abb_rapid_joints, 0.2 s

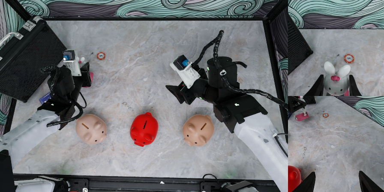R joints 19 87 61 -18 -23 -20, 372 -105 172, 51 59 -63, 75 -66 -1, 71. L joints -11 96 44 24 -13 -6, 453 249 106, 88 4 -46, 5 -100 -1, 41. Camera 137 -17 758, 29 3 -96, 2 -100 -2
T_ROB_R: MoveAbsJ [19.2,86.9,61.2,-18.4,-23.1,-19.5], vmax, fine, tool0;
T_ROB_R: g_MoveTo 70.7;
T_ROB_L: MoveAbsJ [-10.7,96.0,43.7,23.7,-12.6,-5.7], vmax, fine, tool0;
T_ROB_L: g_MoveTo 40.8;

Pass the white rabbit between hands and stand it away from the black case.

T_ROB_R: MoveAbsJ [18.4,88.2,61.7,-14.4,-27.5,-20.9], vmax, fine, tool0;
T_ROB_R: g_MoveTo 64.7;
T_ROB_L: MoveAbsJ [-11.9,96.7,47.0,22.9,10.6,6.1], vmax, fine, tool0;
T_ROB_L: g_MoveTo 33.9;
